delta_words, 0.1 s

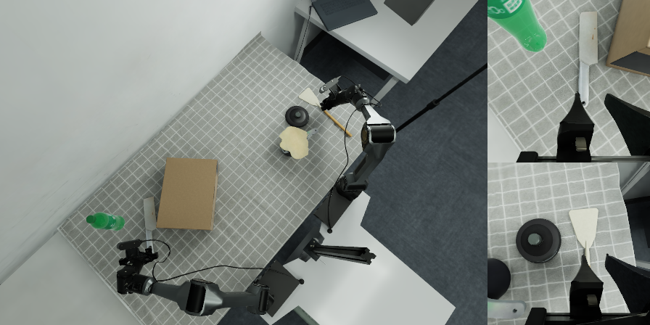R 395 1197 646, -26 91 32, 77 0 63, 36. L -409 1191 -33, -8 91 41, 98 1 17, 45. Camera 1273, 0 96 28, 100 0 0

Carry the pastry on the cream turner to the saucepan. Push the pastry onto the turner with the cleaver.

R up 3 away 1 tipaway 0 open 1 L right 0 open 1
